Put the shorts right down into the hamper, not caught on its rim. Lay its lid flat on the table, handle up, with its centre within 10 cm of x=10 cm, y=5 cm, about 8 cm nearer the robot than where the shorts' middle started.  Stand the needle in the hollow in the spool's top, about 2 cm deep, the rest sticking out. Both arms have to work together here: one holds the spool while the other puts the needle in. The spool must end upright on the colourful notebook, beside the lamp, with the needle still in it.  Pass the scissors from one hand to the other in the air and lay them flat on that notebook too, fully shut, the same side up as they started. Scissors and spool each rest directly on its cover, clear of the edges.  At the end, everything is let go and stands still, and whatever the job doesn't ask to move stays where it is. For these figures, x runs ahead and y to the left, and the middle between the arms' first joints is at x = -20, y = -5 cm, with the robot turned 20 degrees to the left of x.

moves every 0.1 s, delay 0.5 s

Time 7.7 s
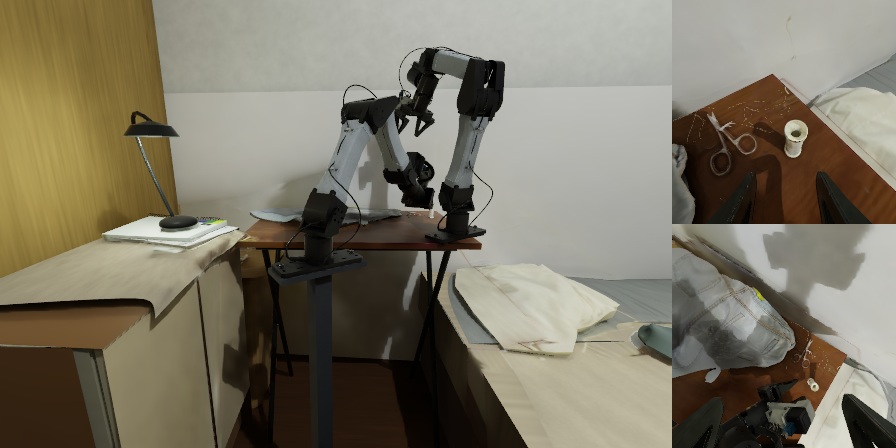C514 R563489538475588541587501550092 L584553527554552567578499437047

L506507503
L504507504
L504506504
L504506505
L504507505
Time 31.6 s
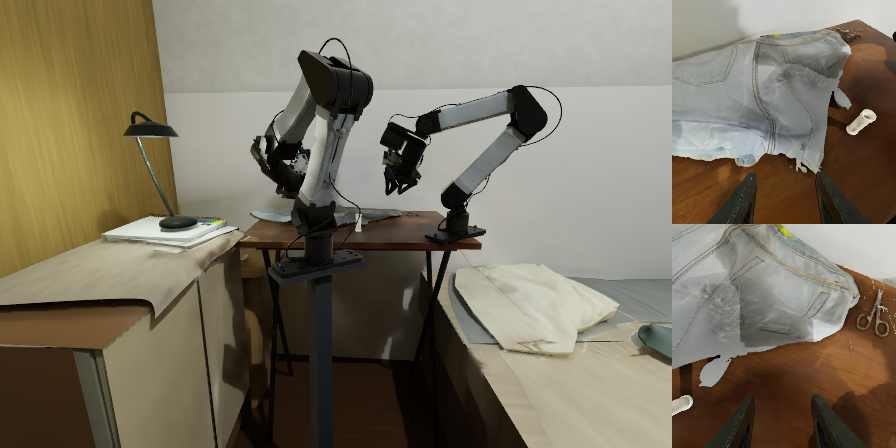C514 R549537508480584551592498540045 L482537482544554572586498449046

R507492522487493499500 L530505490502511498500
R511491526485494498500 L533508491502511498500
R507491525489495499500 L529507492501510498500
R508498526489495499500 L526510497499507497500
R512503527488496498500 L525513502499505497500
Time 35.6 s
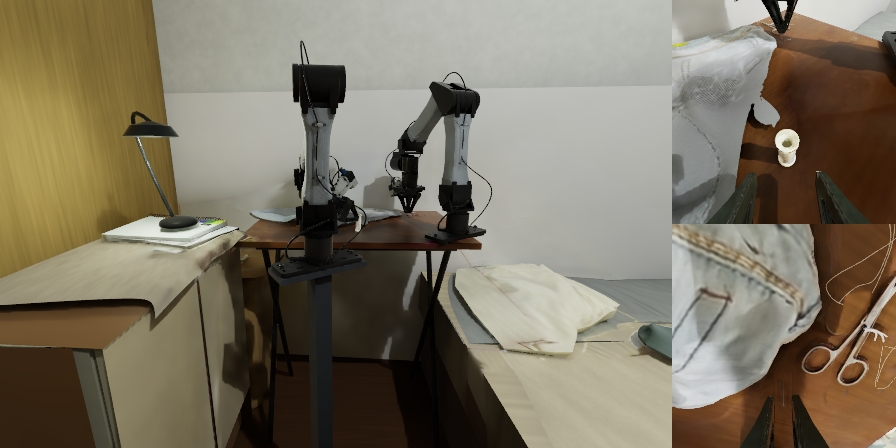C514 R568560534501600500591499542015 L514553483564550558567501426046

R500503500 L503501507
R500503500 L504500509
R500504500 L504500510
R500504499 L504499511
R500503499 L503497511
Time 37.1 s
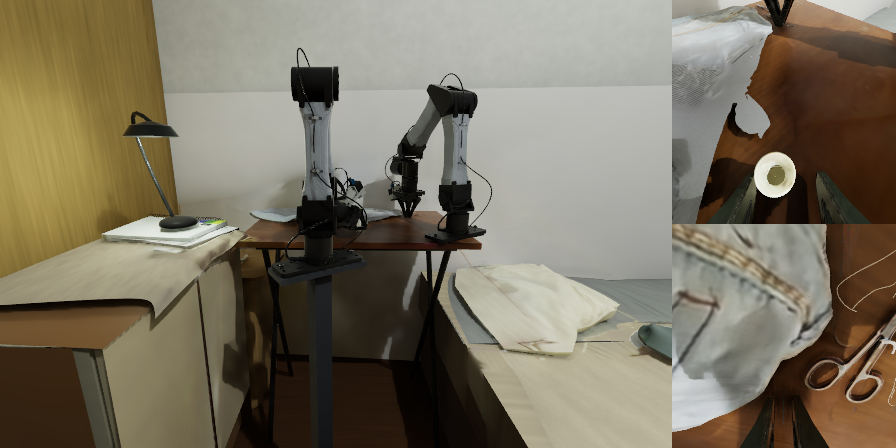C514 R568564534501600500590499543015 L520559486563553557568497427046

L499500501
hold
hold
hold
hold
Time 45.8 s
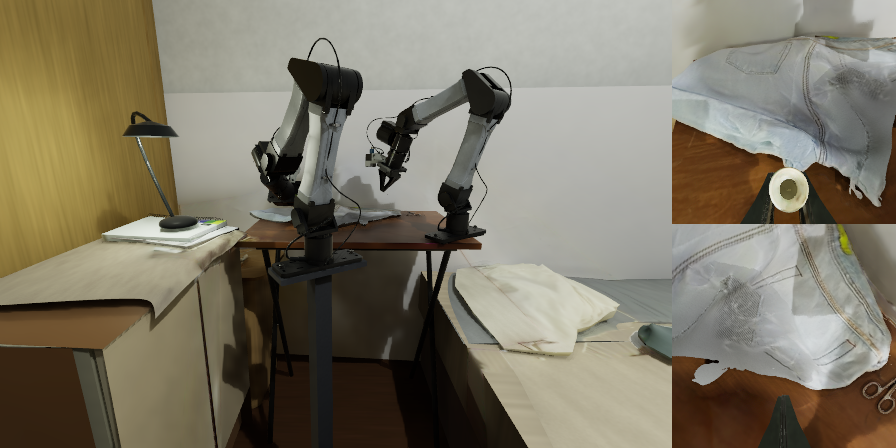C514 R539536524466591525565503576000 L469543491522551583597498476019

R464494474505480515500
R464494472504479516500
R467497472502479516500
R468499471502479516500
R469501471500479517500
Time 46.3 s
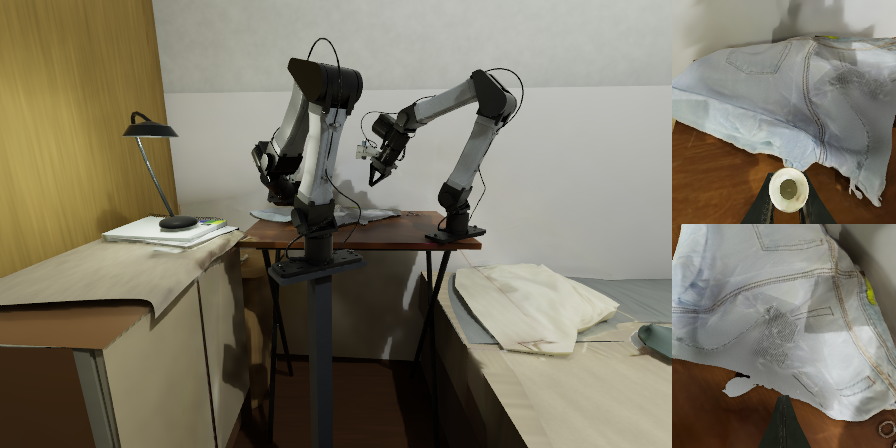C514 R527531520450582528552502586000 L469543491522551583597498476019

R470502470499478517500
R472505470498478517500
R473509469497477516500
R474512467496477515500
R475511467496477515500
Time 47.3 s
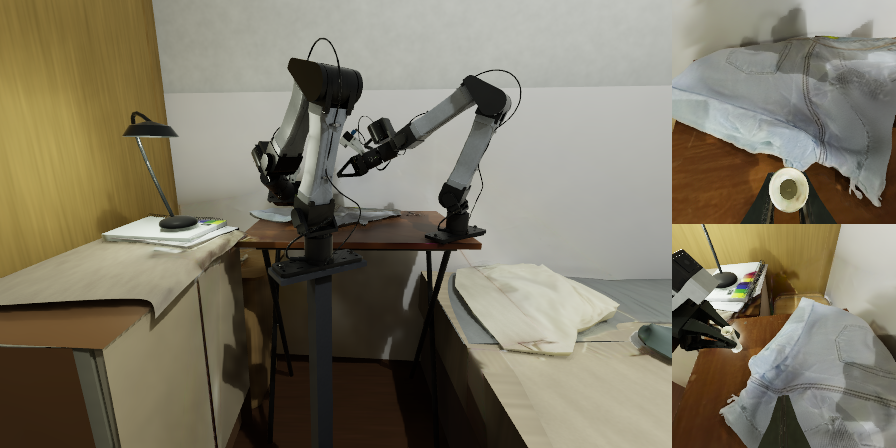C514 R498521509408538506508503600000 L469543491522551583597498476019

R480515469493478511500
R480516471493482506500
R480511475494486503500
R482504479496490503500
R487502485498493502500
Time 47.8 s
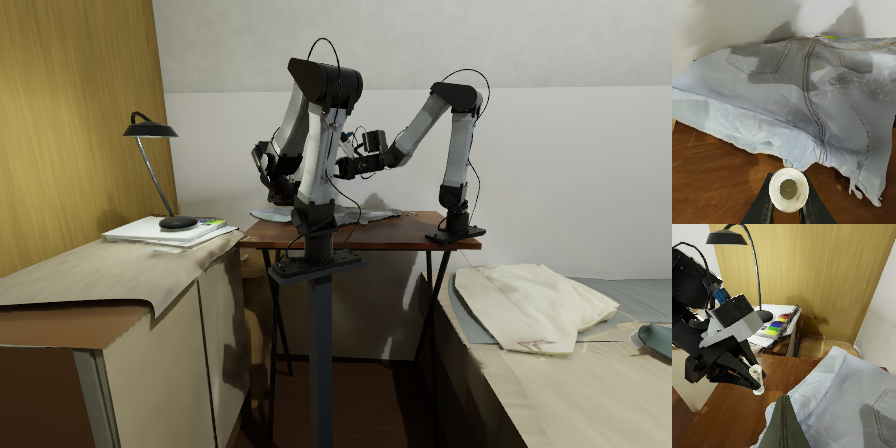C514 R486518502402510484484498599000 L469543491522551583597498476019

R490505488498495500500
R491505489499496500500
R490505489499497500500
R491505491
R491505492
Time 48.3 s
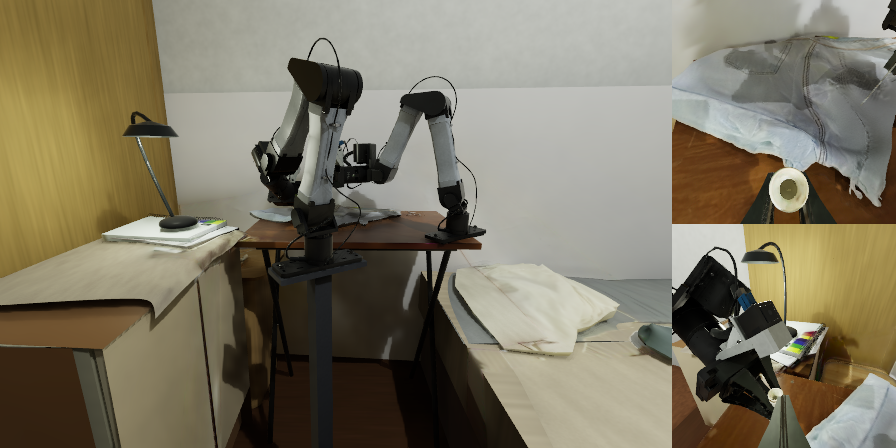C514 R478521495405501470470501595000 L469543491522551583597498476019

R491505494
R491505494
R494505496
R496505497
R498505497
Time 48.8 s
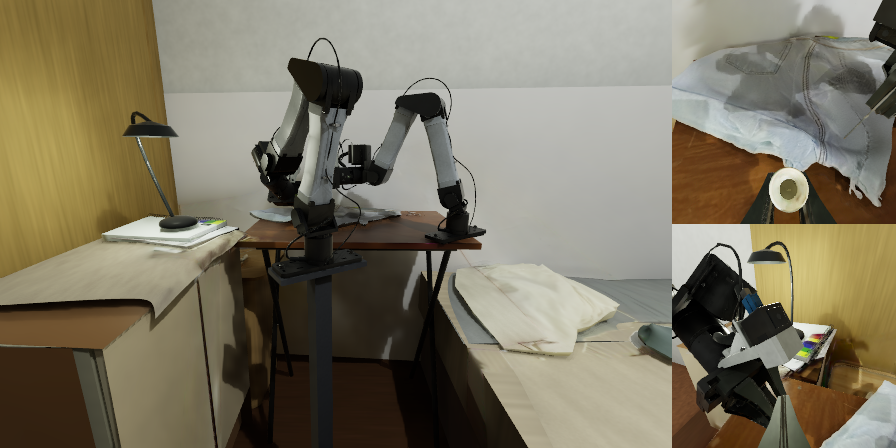C514 R474522492406501467467501594000 L469543491522551583597498476019

R498505497
R498504497
R498504497
R499502498
hold
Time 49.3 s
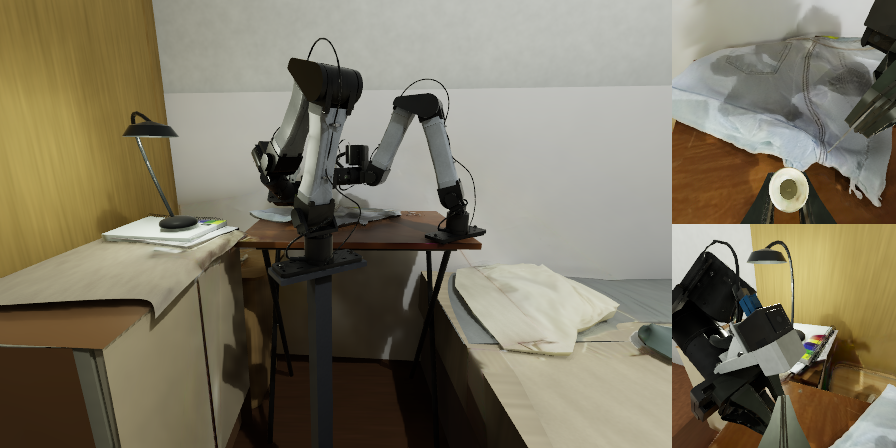C514 R473522492406501467467501594000 L469543491522551583597498476019

hold
hold
R497501499
R495502499
R495502499
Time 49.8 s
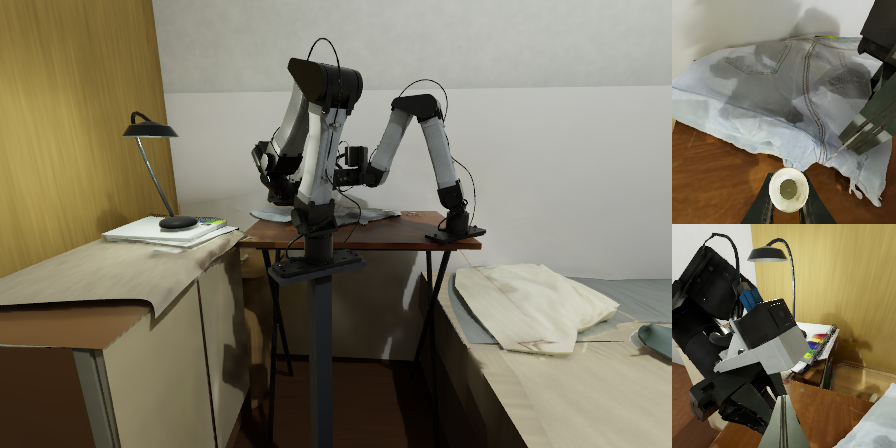C514 R472523491406501466466502594000 L469543491522551583597498476019

R494502499
R493502499
R494502499
R495504499
R495505499
R496504500
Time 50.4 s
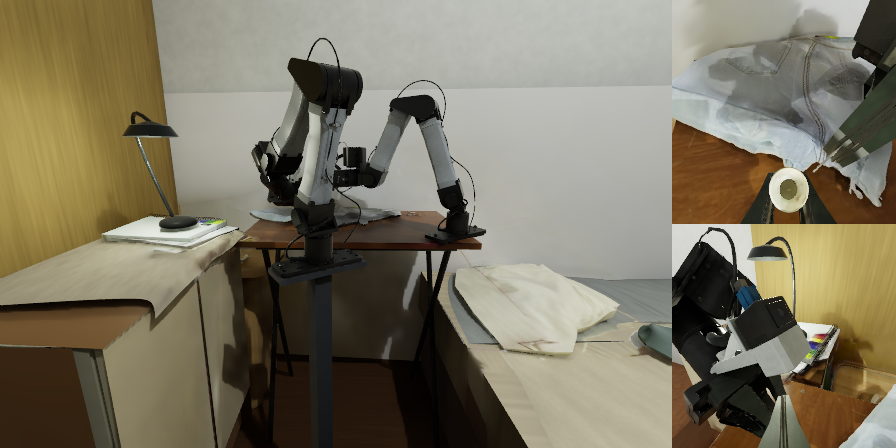C514 R470524490406501466466502594000 L469543491522551583597498476019

R498505500
R499506501
R500506500
R500508500
R500508500
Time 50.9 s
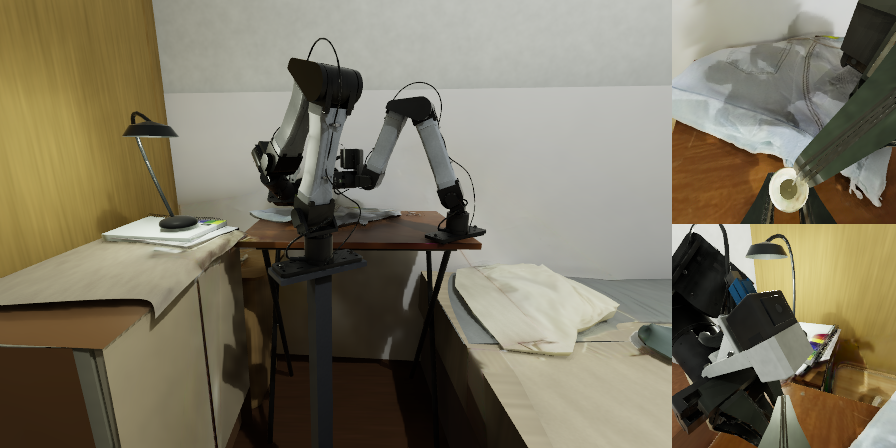C514 R468526490406501466466502594000 L469543492522551583597498476019

R500508500
R501509500
R501509499
R501509499
R501508499
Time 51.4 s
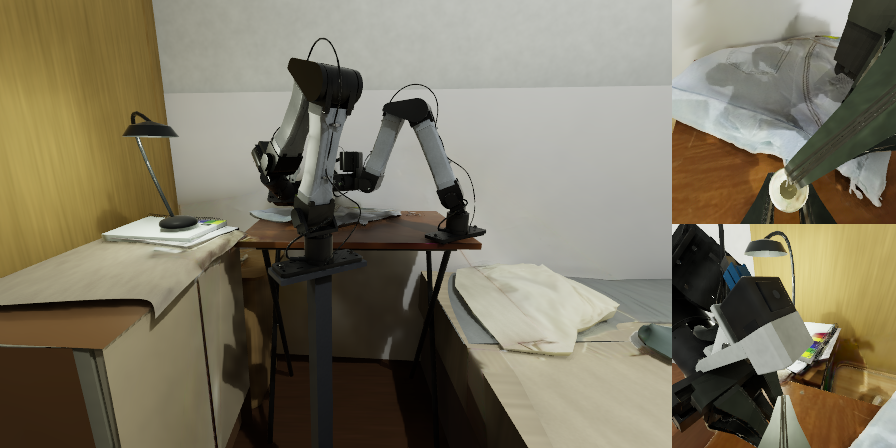C514 R468527490406500466466501594000 L469543492522551583597498476019

R502504499
R502502499
R502502500
R502502499
R502502499
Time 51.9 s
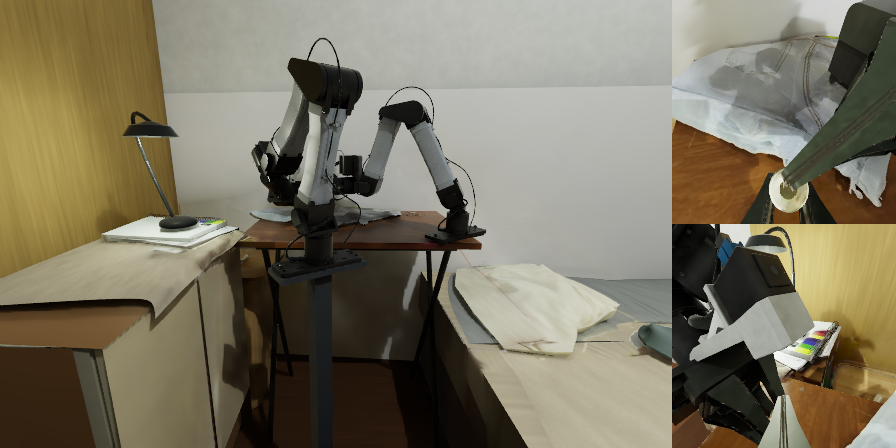C514 R468530490406501466466501594000 L469543492522551583597498476019

R502502500
R502502500
R502502499
R501502500
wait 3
R500500500500500500514
R500500500500500500508
hold
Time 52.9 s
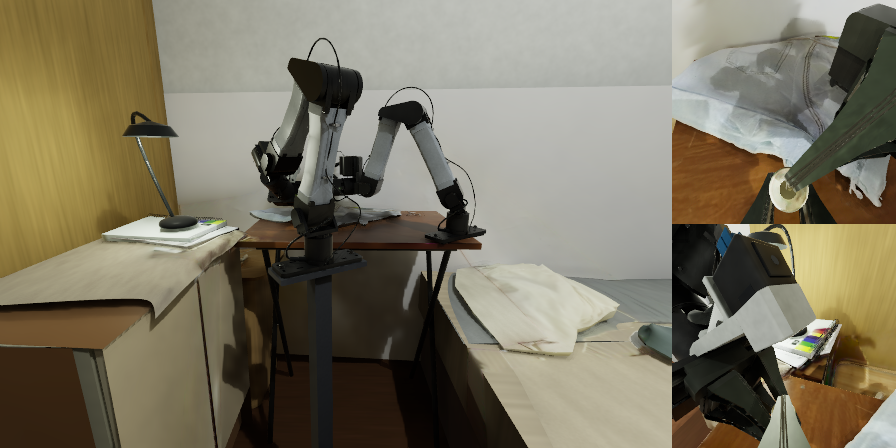C514 R468531490406501466466502594000 L469543492522551583597498476019

hold
hold
hold
hold
R507499502
R512499504
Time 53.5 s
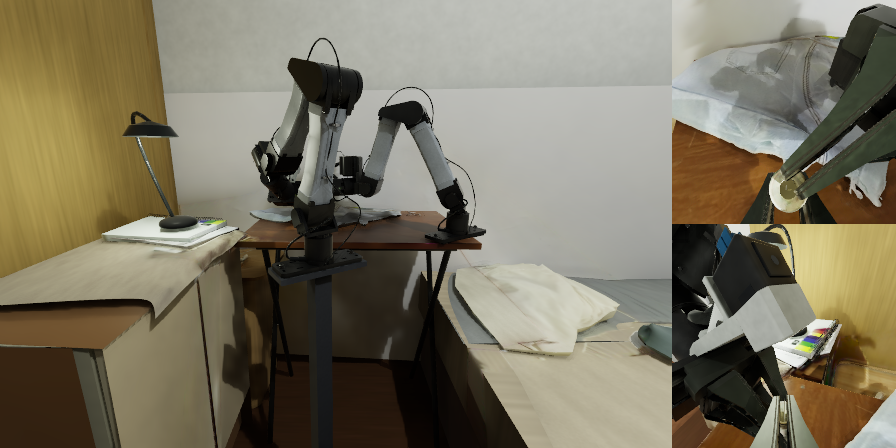C514 R468531490406501466466502594007 L469543492522551583597498476019

R515497506
R511494505
R511491505
R510487503501498503500
R511486504502498503500
R511485504502498503500
R511486503502498503500
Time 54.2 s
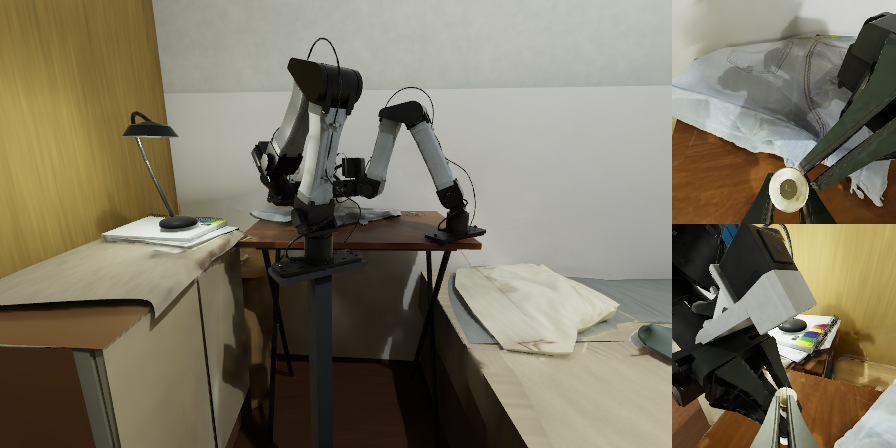C514 R471533491405503468468504595007 L469543491521552583597498476019

R511487503501498503500
R508488502501498503500
R505488501502498503500
R504487500502498503500
R503487501502499503500
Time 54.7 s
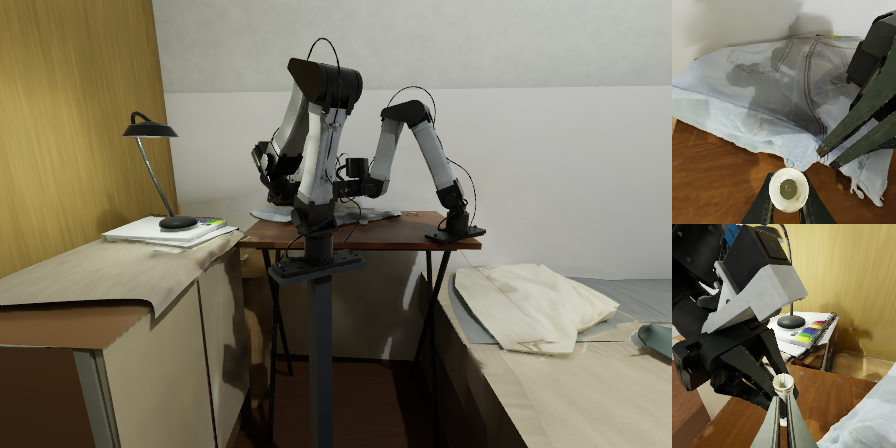C514 R474533492405503467468504595007 L469543491521552583597498476019

R503487501502499503500
R503489501501499503500
R503491501
R502496500
R501497500
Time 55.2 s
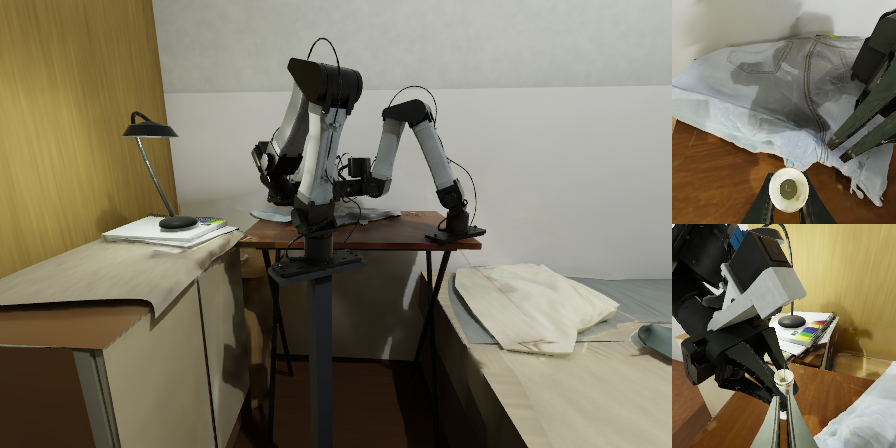C514 R475533492406503467467504594007 L469543491521552583597498476019

R500498500
hold
hold
hold
hold
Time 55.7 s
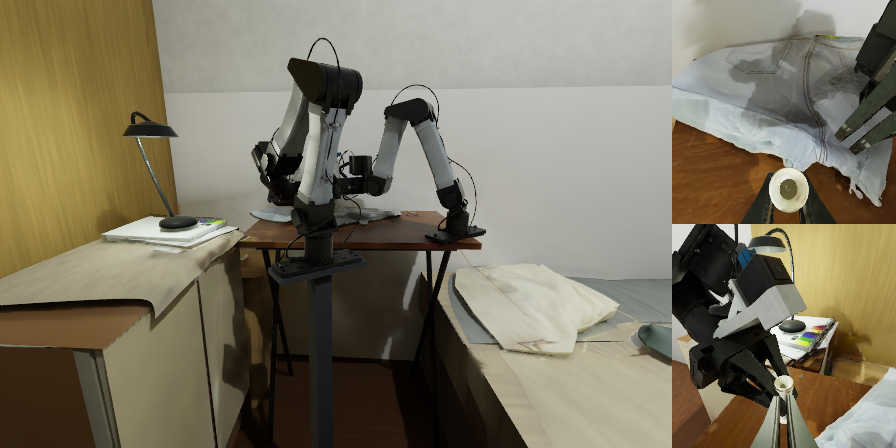C514 R476530493406501466466502594007 L469543491522552583597498476019

R512499505500501499540
R524498510500501499540
R533496516500506496540 L496499499500498501500
R535497519499509494524 L492498499500496501500
R527497514500508495512 L491497499500496500500
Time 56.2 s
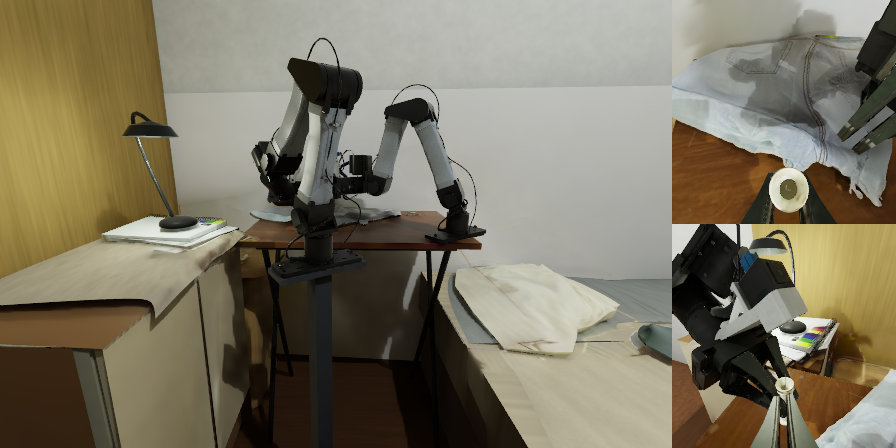C514 R476530493406501466466502594007 L469543491522552583597498476019

R524499516501512494500 L485495498500492501500
R525502519500516490500 L478493498500489501500
R528500525501520489500 L471491497500485501500
R528496530503522490500 L467490497500483501500
R528499532503523490500 L465489497500482501500
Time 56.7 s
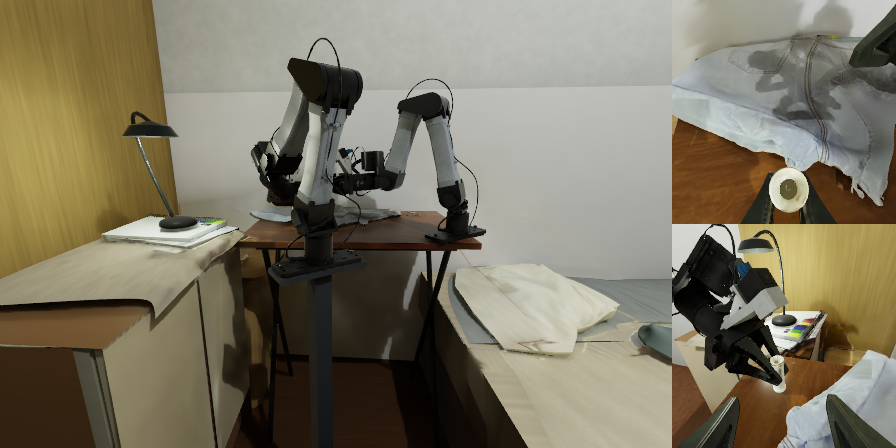C514 R488527499403505475475506597069 L468543491520552583597498477019

R529501532502524489500 L463489497500481501500
R530502532502524488500 L463490497499481501500
R531501532502524487500 L463491496499480501500
R531501533502524487500 L463492495499480501500
R531499534503524487500 L462493494499480501500
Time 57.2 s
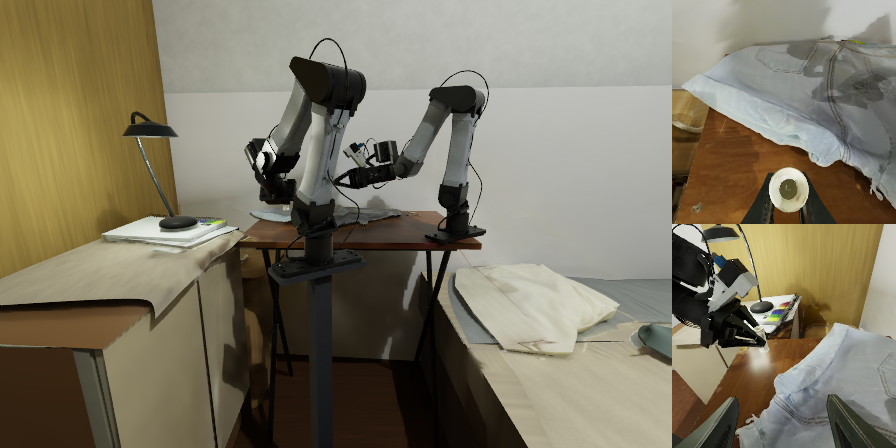C514 R500526506402519495497513599069 L459540490508551586600498492019

R530495536503524488500 L462494494499480501500
R529490538504523488500 L462496494499480500500
R530488538505523489500 L463500494499479499500
R532489536504524489500 L463503493498479499500
R534492534504524489500 L464504492498479498500
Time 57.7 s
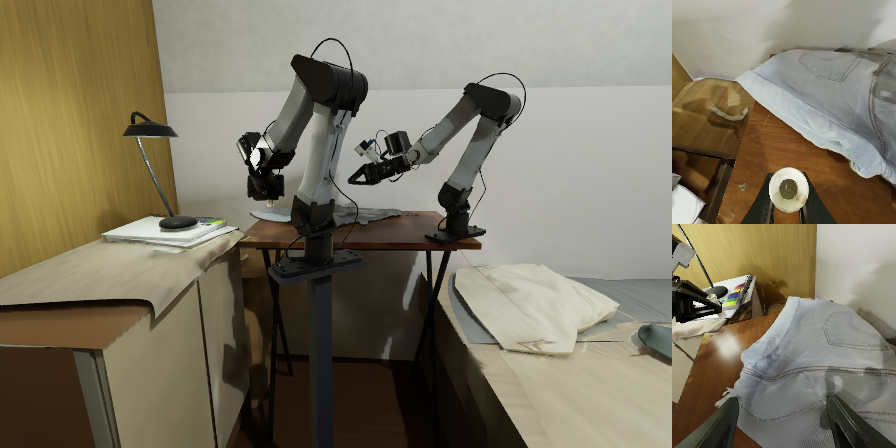C514 R515529515410538521528515595069 L447537489489551585599499513019

R536494533503525490500 L463504491498479499500
R539497531502526491500 L463504491498478499500
R541499529501527492500 L463505491498478499500
R542500528502527494500 L463506490498478499500
R544502526501528495500 L463506489498478499500
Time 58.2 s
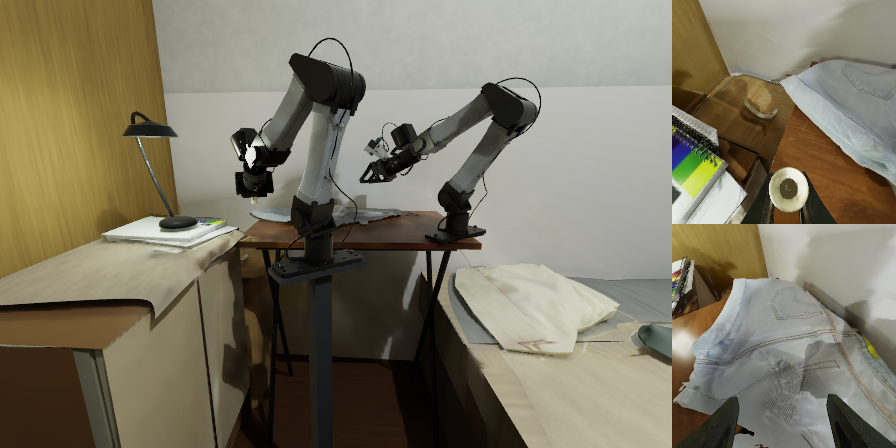C514 R528528525426551544556509582069 L434535487471550582594499534019

R546509522500528495500 L463506489498478499500
R548517517498528495500 L464506489498478500500
R535517511498520496500 L472505490499483500500
R535517510498520496500 L473506489498483500500
R538518510498521497500 L471505489499482500500
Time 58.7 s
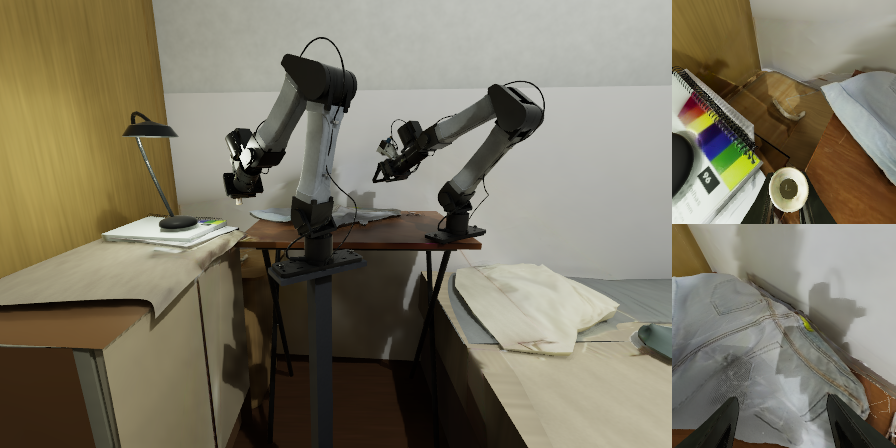C514 R543528535448555565579503561069 L423536486454550573584499554019

R532515509499518497500 L476504491499485500500
R534515509499519498500 L476507491499486500500
R538515510499521498500 L475509493498486500500
R533514508499518497500 L479509494498488499500
R527521505499515497500 L483510495498490499500
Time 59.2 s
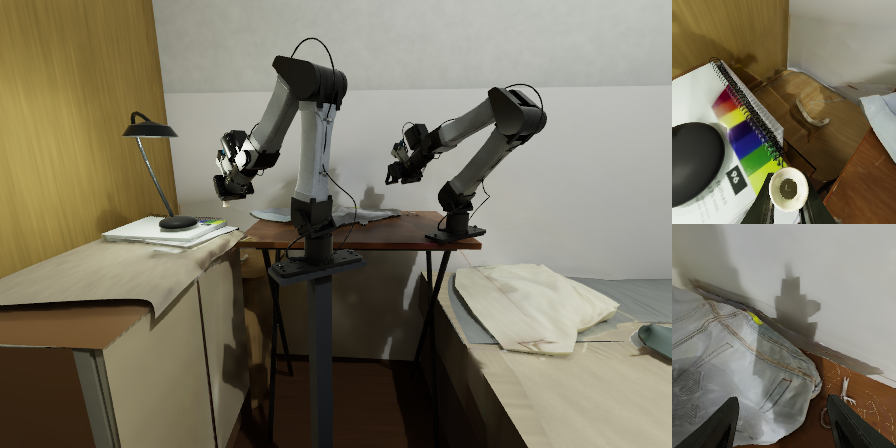C514 R558533540469557576593502536069 L413537484442551564574499568019

R522527505498512497500 L485509496499492500500
R522532503497512497500 L486510497499493500500
R519531501496510497500 L488511497498494500500
R515522500496508497500 L490508497498494500500
R511519499497506497500 L490508497498495500500
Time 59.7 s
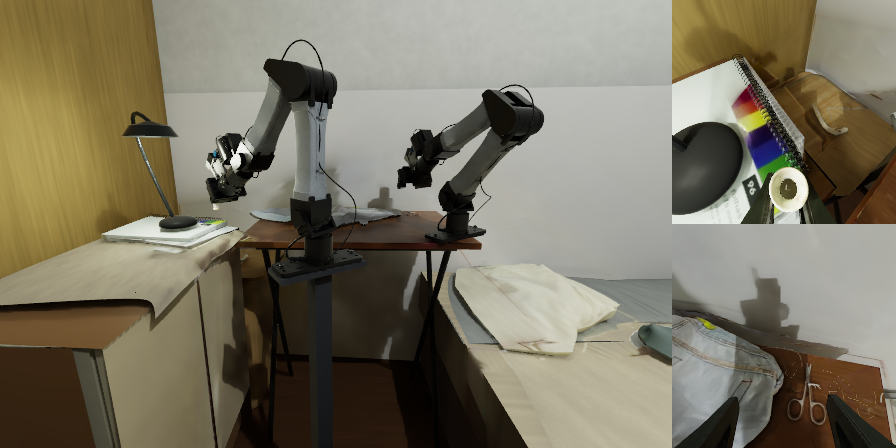C514 R569536543485555582599502516069 L407539483436551557566499575019

R508516500498504497500 L491507498499495501500
R507519499497503497500 L491508498499496500500
R506519498497503497500 L492509497498496500500
R506517498497502497500 L492509497498496500500
R505517498497502497500 L492508498498496500500
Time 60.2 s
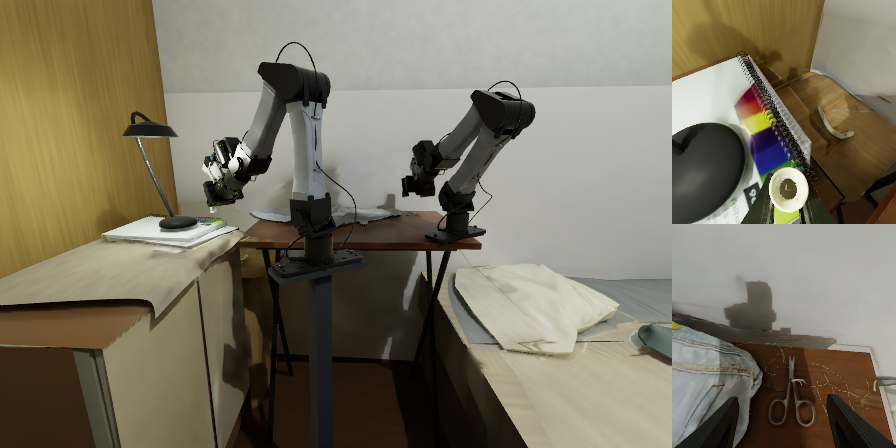C514 R574544545493556582600502507069 L404542484434551555564499577019

R505516498497502497500 L492508498498496500500
R505514498497502497500 L493507497498496500500
R505511498497502497500 L494505496498496500500
R505508498498502497500 L494504496498496500500
R504508498498502497500 L494504496498496500500
